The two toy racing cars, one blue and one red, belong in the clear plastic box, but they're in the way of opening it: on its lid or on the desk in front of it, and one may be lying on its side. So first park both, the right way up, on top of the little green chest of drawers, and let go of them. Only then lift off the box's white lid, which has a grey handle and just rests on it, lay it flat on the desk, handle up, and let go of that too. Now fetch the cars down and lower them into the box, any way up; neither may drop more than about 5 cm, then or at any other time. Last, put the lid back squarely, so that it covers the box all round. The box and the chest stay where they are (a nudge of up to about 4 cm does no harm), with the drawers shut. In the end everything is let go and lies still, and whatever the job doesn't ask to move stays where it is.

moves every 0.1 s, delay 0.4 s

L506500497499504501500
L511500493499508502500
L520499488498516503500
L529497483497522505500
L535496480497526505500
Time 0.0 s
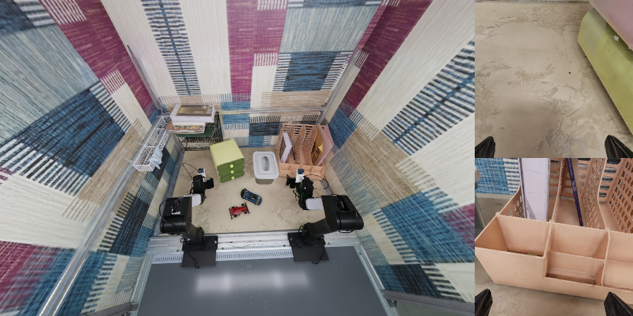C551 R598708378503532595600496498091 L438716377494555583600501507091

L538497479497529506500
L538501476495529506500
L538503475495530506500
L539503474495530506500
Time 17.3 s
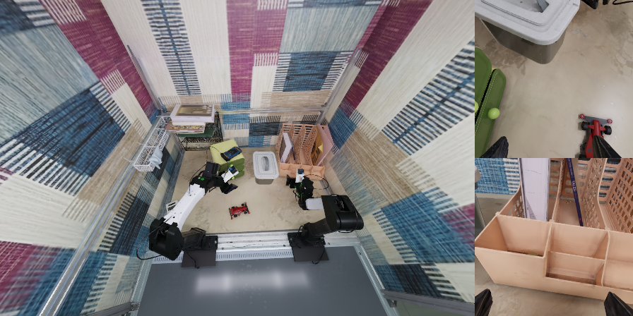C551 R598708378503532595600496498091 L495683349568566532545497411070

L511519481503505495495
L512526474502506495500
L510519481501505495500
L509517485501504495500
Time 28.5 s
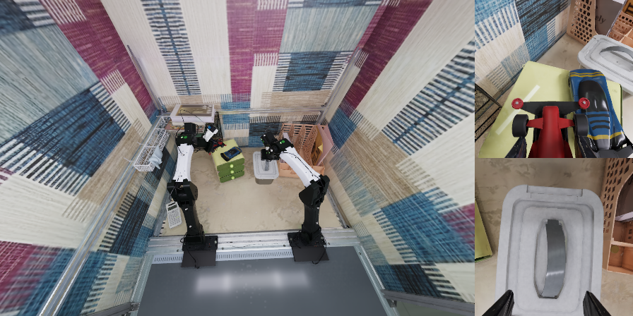C551 R548675392501588548600499501055 L469654405566556550561499420040

L507526525498496501500
L506529520498497501500
L504527516498497501500
L504524512499497501500
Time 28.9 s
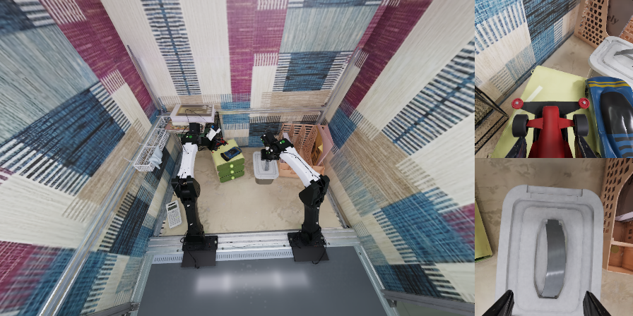C551 R548675392501588548600499501055 L471659413565556552562500422040

L504523510498497501500
L505521509
L504517508
L503517507
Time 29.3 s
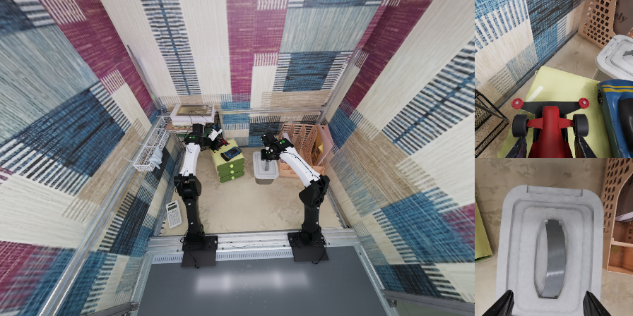C551 R548675393501588548600499501055 L472664417564556552563499423040

L502518505
L502514504
L502509504
L502506502500498501528
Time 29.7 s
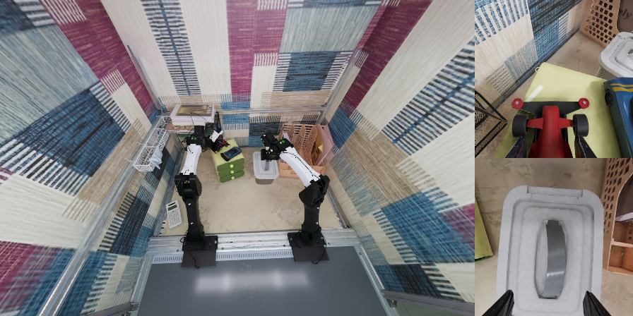C551 R548675393501588548600499501055 L473668418564556552564499423040

L502506501499498501528
L502506501499498501516
L502505500
L501504500
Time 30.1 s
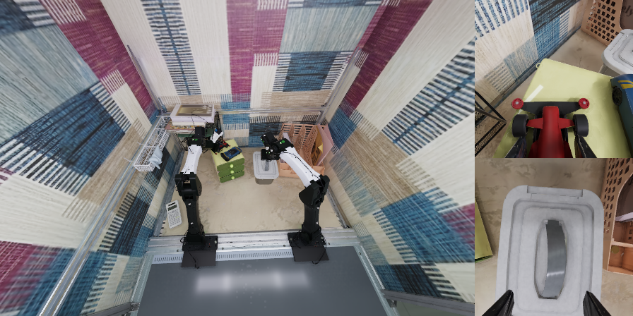C551 R548675393501588548600499501055 L473670419564556552564499423046

hold
hold
hold
hold
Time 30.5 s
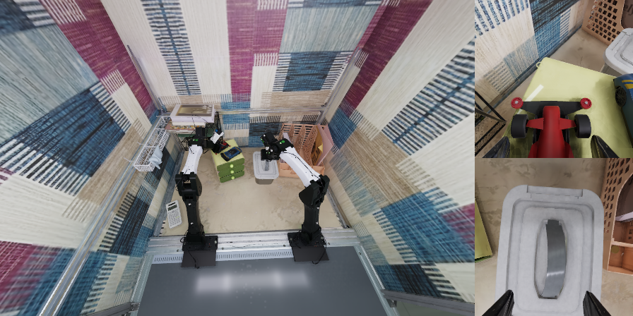C551 R548675393501588548600499501055 L473672419564557552564498423067

hold
hold
hold
hold
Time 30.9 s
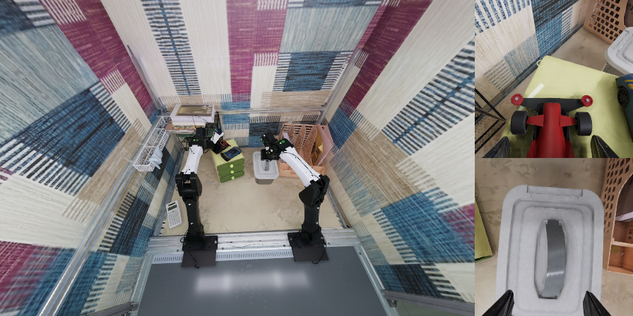C551 R548675393501588548600499501055 L473672419563557553565499424067

R502508505500502500500 L500490499500501499500
R504517510500503500500 L499479499501501498500
R506528515500504500500 L494466494
R508534520500506500500 L490462490501501497500
R507526519501505501500 L492479489498501497500
R505524516502505501500 L487496486495501497494
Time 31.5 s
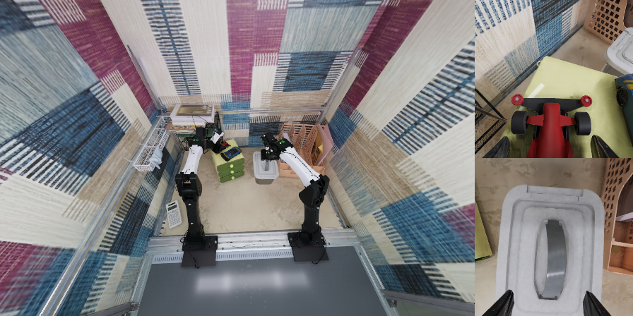C551 R548676393501588548600499501055 L473671419563557553565499424067

R502526512501503501500 L484503484494501498494
R502526508 L488501486495502498500
R502519508 L493498489498502498500
R502510508 L498498492499503499500
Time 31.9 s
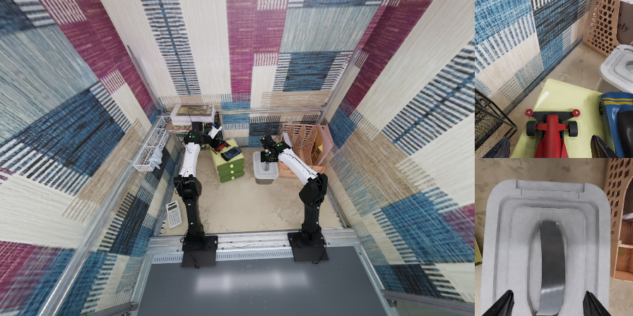C551 R549684395502588547600498499055 L472658418563553557565503424066

R502504507 L500499494499503499500
R503502506501502500494 L500499496
R504502505501502500494 L500499497
R504502504500502500488 L499498498
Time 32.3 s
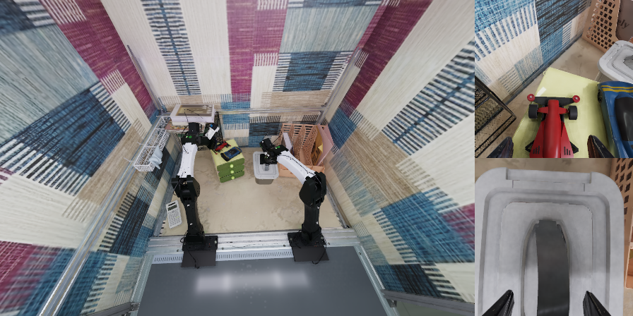C551 R549691396503588547600498498055 L469658415563555555566499425062

R504503504500502500488
R504503503500502500488 L498502501
R503503503500502500488 L499504501
R501503502500501500488 L500505502
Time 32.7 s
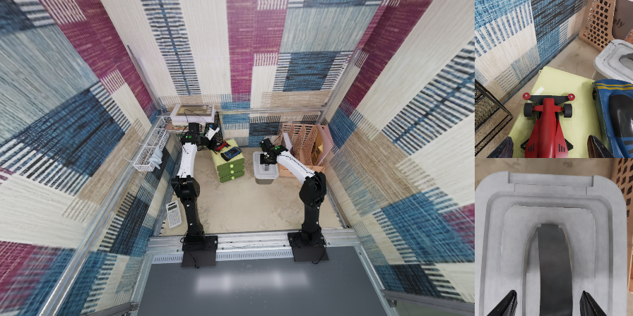C551 R549691397502588548600499498048 L469658414564555554565499424062

R500503501499501499488 L500505502
R500503500499500499488 L500505503
R500503500499500499488 L500505502
R500503500499500499494 L500505502
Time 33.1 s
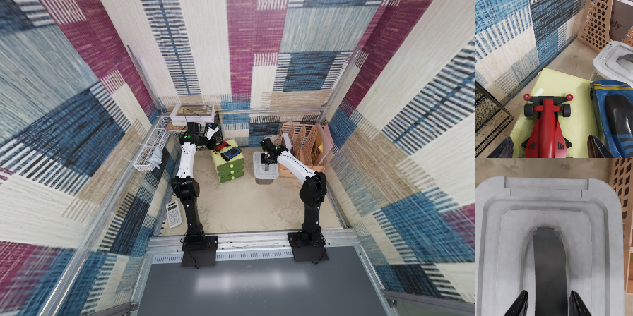C551 R550691398502588548600500496029 L468656413565554554564499423062

R500503500499500499494 L500505502
R500494500499500499494 L500505502
R500488500499500499504 L500505502
R500483499 L500503501
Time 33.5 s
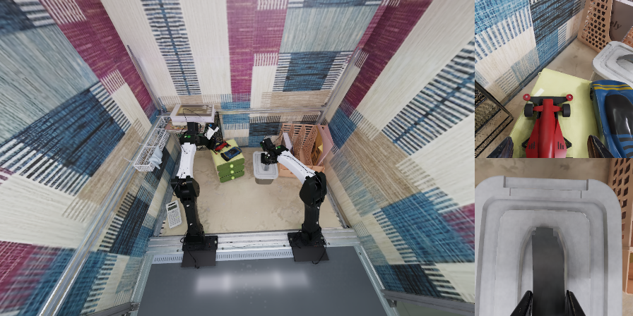C551 R550691398502588548600500496024 L468656413565554554564499423062

R501481497
R502479497
R502479497
R501480498
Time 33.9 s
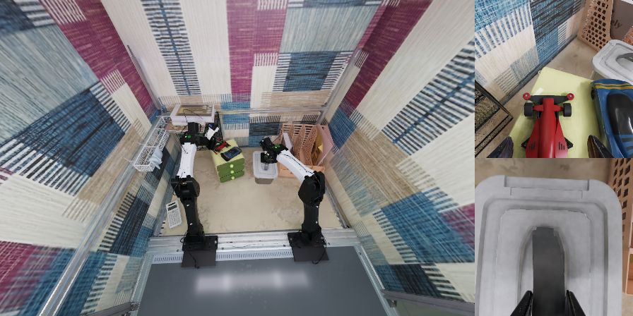C551 R549690399503588547600499496024 L468657413565554553564498423062

R501482499
R501483499
R501483499
R501485498
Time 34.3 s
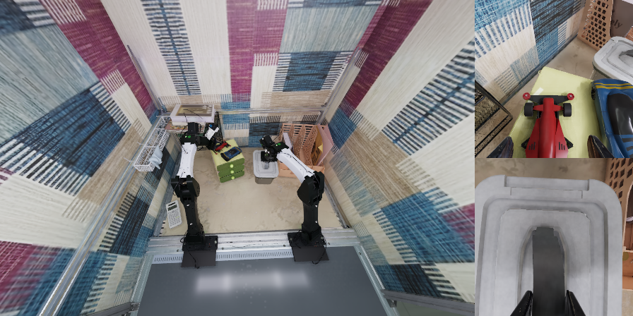C551 R550687398503588546600498496024 L468658414565554553564498423062

R501487498
R500489498
R500489499
R500489500503500501500
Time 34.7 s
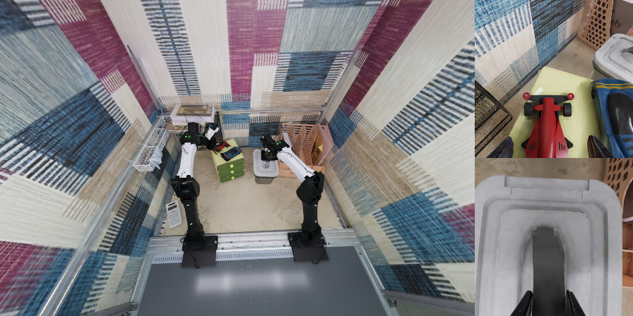C551 R549684398504589546600498496024 L468658414565554553564498423062

R500489501503500501500
R500489500503500501500
R500490501503500501500
R501491500
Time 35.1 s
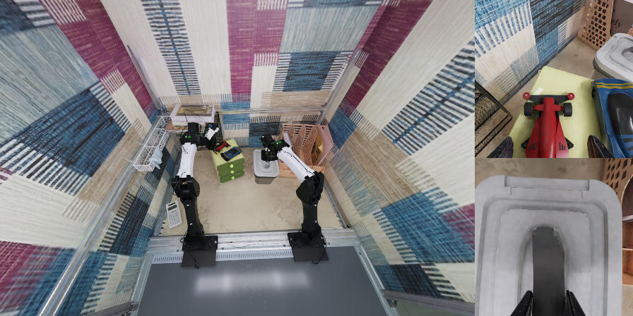C551 R550684398504589545600498496024 L468658414565554553564498423062

R501491500
R500491500
R500491500
R500492500
R500493500
R500495501
hold
R500502501
R499502500
R499502500
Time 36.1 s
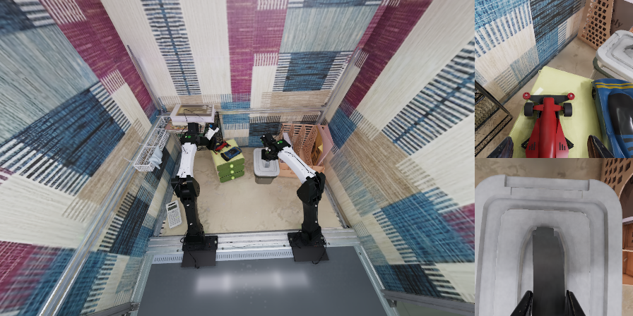C551 R550681398503588547600499496024 L468658414565554553564498423062

R500502500
R500502501
R500502500
R499502500
R499502500
R500502500
R500500489501497502500
R499498477503495505500
R501496463505492507500
R499488458507490509500
R495484460510488511500
R497488463509488510500
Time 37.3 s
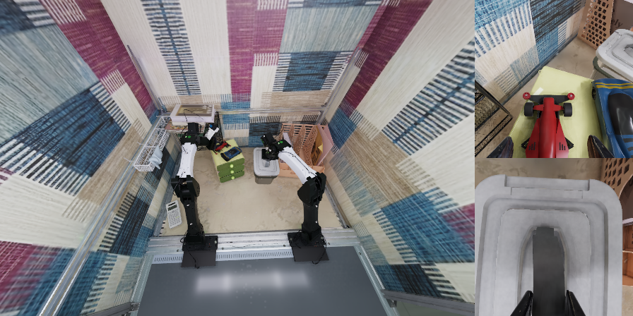C551 R550682397503588548600499496024 L468658414565554553564498423062

R502496463507489508500
R505500463506489506500
R512502465505491503500
R518503467504492501500
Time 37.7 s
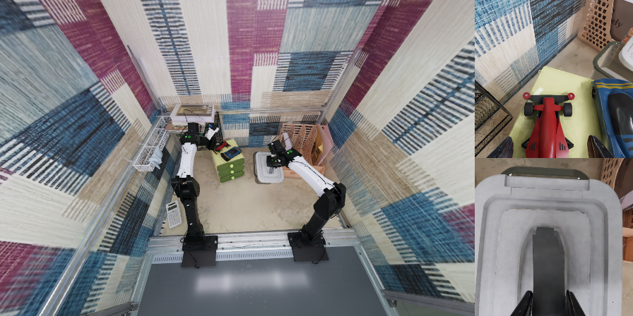C551 R554679383494584553600506502024 L468658414565554553564498423062

R522504470503493500500
R515506480502495499500
R518509482500496497500
R522512482499497496500
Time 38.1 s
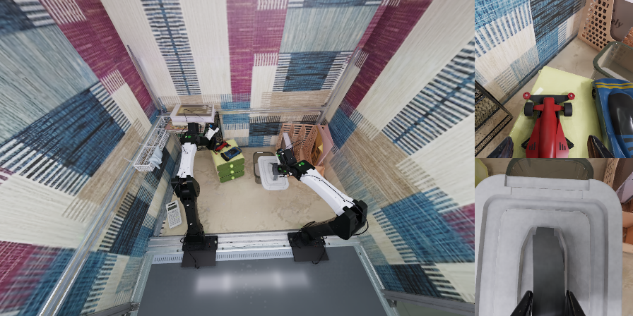C551 R559677370486580558599510510024 L468658414565554553564498423062

R532515477499497494500
R523512481499497496500
R523512480498497495500
R525516480497497494500
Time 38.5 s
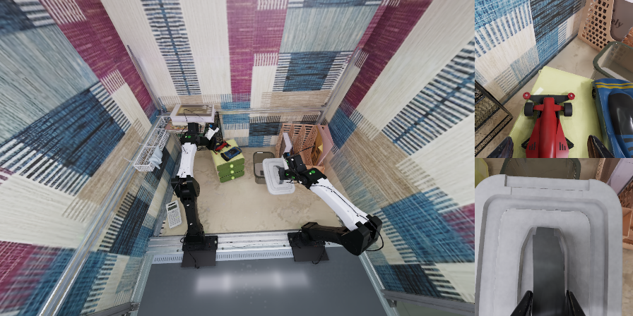C551 R566676363485578561599509513024 L468658414565554553564498423062

R533520475495498493500
R523518479495497494500
R520521481495496495500
R522528482494496496500
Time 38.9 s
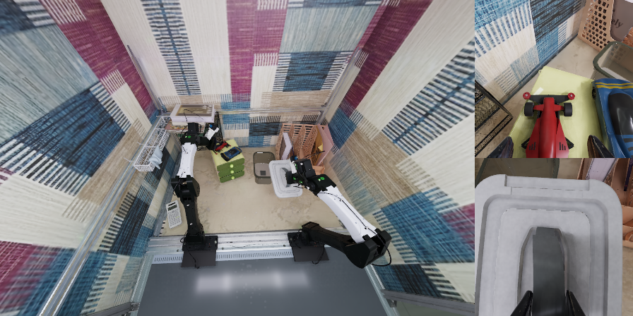C551 R576676358490576564599504511024 L468658414565554553564498423062

R529535479493498496500
R526539482492499498500
R518543486492498499500
R514547491491497501500
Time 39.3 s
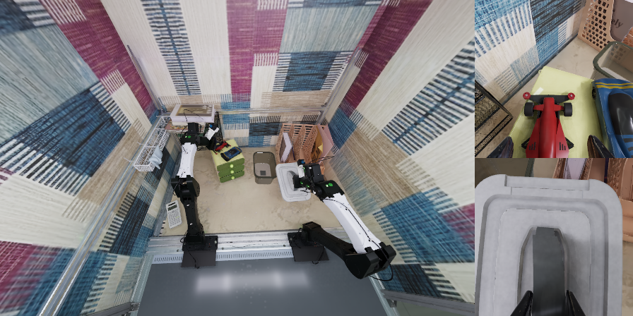C551 R586679353496577564600498509024 L468658414565554553564498423062

R511548495492498503500
R509547499493499504500
R506548501494499505500
R501535502496498504500
